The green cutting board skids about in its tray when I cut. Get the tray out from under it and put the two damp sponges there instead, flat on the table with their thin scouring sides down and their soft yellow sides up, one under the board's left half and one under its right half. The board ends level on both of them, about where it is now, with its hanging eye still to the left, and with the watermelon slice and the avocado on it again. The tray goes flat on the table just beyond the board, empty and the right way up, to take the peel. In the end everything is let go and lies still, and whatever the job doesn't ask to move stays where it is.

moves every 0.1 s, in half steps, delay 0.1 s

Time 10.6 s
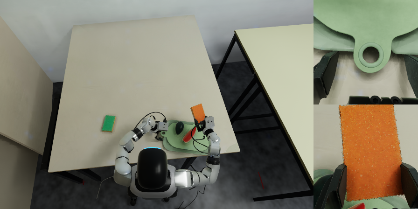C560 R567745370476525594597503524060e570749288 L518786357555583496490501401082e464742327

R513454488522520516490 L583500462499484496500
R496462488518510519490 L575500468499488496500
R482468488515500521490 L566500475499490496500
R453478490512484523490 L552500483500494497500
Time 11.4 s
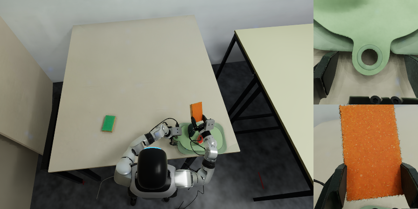C560 R556735368466501594591525533060e564756288 L535787351558582502502501400082e474743325

R411492493509462526490 L465456496
R411492493509462526490 L441424493500502497500
R411492493509462526490 L430406489498502494500
R414494493508462529490 L425394495493498473500
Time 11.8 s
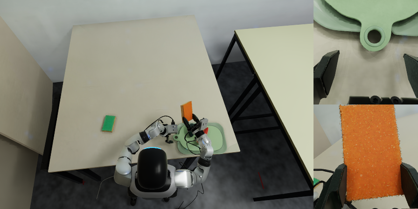C560 R542733367448488585578535552060e559759291 L524776353558581504504502400082e464743326

R414492493508462529490 L430390502489496451500
R413494492508462529490 L434390511484492423500
R413492492507462527490 L438384520483488408500
R413494492507462527490 L435378530483484398500
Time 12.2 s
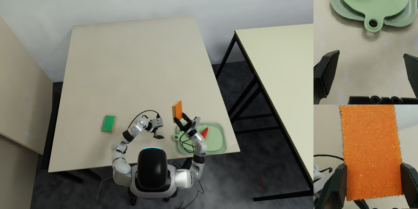C560 R528731366435474571558543569060e553761295 L510760354583556502510488401082e450744323

R413492492507462527490 L431374535485482397500
R413494492510462527490 L423378536482480397500
R414494490509462526490 L420382536482480397500
R414496490509464526490 L419386534481480398500
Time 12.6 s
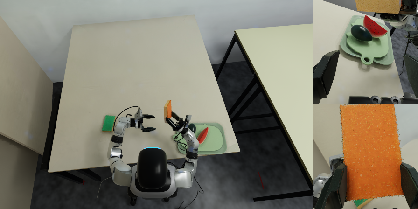C560 R514729366428458554534547582060e546763299 L498740361599499511510471405082e445751316

R411496490508464524490 L417390533479480399500
R416496489509464523490 L427410526482484417500
R421498490508466521490 L442430519485490432500
R443500492505476514490 L470462509492496461500
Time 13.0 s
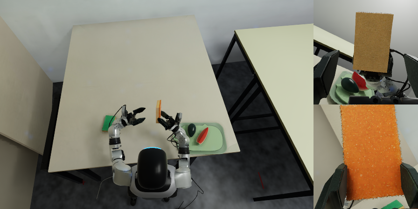C560 R501727365426444537510546588059e540762304 L485723367584452525503458409082e448754314

R458502493503484508490 L490486503494500482500
R475502493502490503490 L502498496
R481500491501494502490 L508502494
R485498493 L511504495
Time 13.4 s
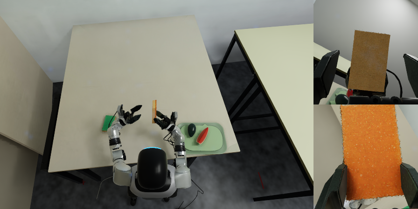C560 R498728365427441534504545589059e537762306 L482721368579446528501456410082e449755314

R486496491 L511504495
R486498491 L509504496
R486498491502494499490 L508502497
R488500494 L505500496
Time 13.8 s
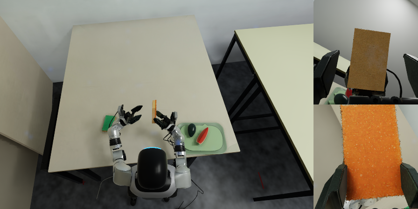C560 R497727364427441533504545589059e536762306 L483721367580446527500455411082e449755314

R492500496
hold
hold
hold
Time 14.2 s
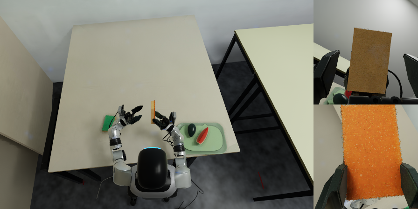C560 R496728364426441532502545589059e536762306 L483721367580446527500455411082e450755314

hold
L513496501503500500500
L526492501506498501500
L548486502510496503500
L566480502512496506500
L567480504509496506500
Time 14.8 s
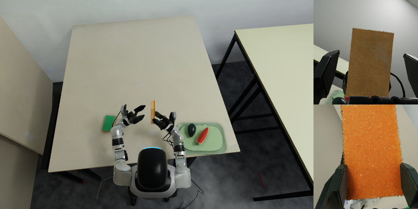C560 R496728364426441532502545589059e536762306 L488720367579445526500458409082e452756314

L562484504506498505500
L545490504
L530494503
L516498501502498503466
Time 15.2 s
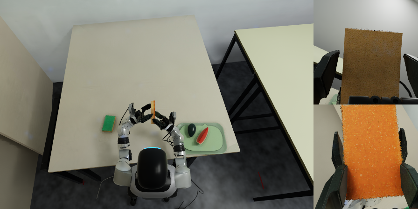C560 R496727364426441532502545589059e536762306 L499717367580445525501460408082e458756316

L508498501502498503466
L506498501501498502479
L504498502501498502492
L504498502501498502492
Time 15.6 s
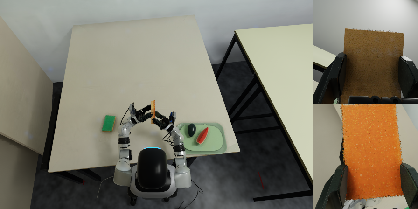C560 R496727364426441532502545589059e536762306 L499717367580445525501460408057e458756316

L503500500501500502492
hold
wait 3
R500502500500500500524
R500502500500500500524
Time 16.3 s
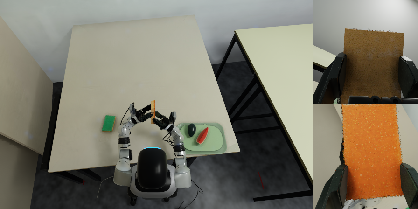C560 R496727364426441532502545589066e536762306 L499717368580446525502461408057e458756316

R503500500500500500516
hold
hold
hold
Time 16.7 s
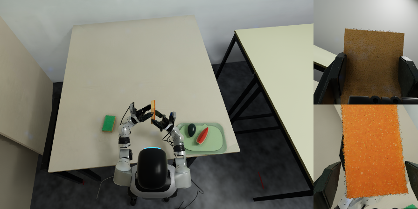C560 R496728364426441531502545589081e537762306 L499717368580446525502461408057e458756316

hold
R516500501
R530500501
R566500499 L496514501494494509490
R595500498 L491526501490488517490
R598500499 L481556501479476542490
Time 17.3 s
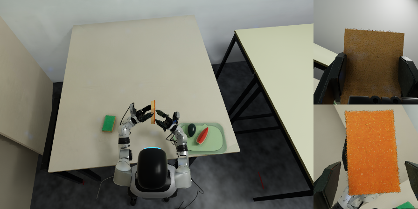C560 R505728364424443532504544590081e541761306 L499719368582450529507458410057e456756314

R585498498499500506500 L472576503469466559490
R550498498499500506500 L464596501462460574490
R529498499 L460600502460456578490
R510498500 L455608503459454579490
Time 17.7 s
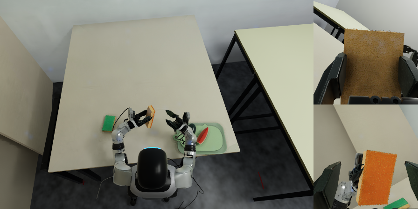C560 R515728364425442532503544590081e547759305 L494735369584494554544450425057e451758311

R507498500 L454616501457454580490
R506496498 L450626502455452582490
R506496498 L448630500455452582490
R504498499 L446634497455454582490
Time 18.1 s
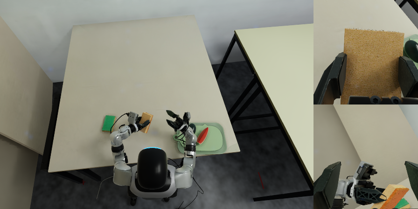C560 R516728364426441532503545589081e547759305 L485756369555546570584466457057e453758311

L454634494456458579490
L464618494462466564490
L468604496471472553490
L474580502485482533490e480500492
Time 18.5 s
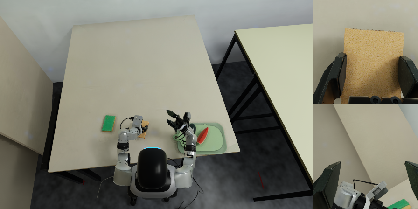C560 R516728364426441532503545589081e547759305 L481777368518577562598494479057e455758312

L480568502493488517490e466500487
L490546503499494506490
L500532503
L495516506
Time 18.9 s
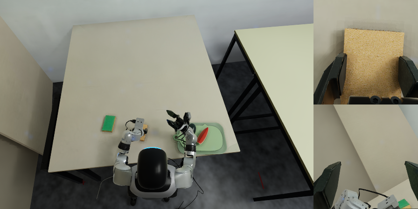C560 R516728364426441532503545589081e547759305 L479786367511580559598500482057e452759310

L489508505
L491502504500496503526
L488498504500496503526e487494502
L489478498501496502517e487492507
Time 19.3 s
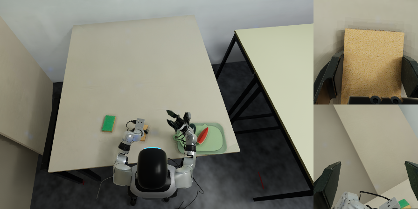C560 R516728364426441532503545589081e547759305 L478788368509580559599502483079e451759310

L493456493
L476438490
L447432491
L399454497506496498500e419468484
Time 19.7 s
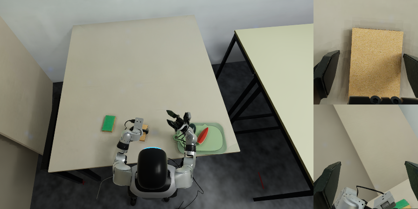C560 R516728364426441532503545589081e547759305 L475780366508580559599502484081e446756310

L367474500508496497500e397460463
L343488505509494499500
L347490510510494497500
L333488512511492502500
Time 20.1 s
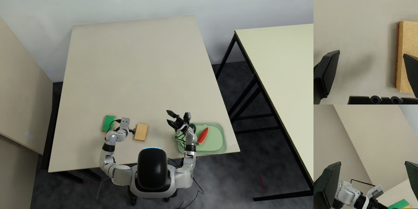C560 R516728364426441532503545589081e547759305 L451778364510580560599500483081e432749303

L331486516513490501500
L351486516513492501500
L375490514511494502500
L421490510510494503500
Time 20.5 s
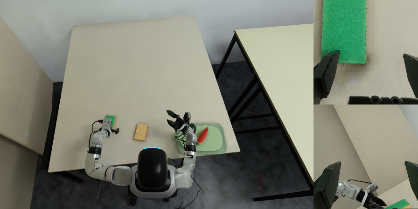C560 R516728364426441532503545589081e547759305 L428778366510577563599499486081e422740296

L450492506506494505500
L475492503505496504500
L478490504504496505500
L480488502504496505500
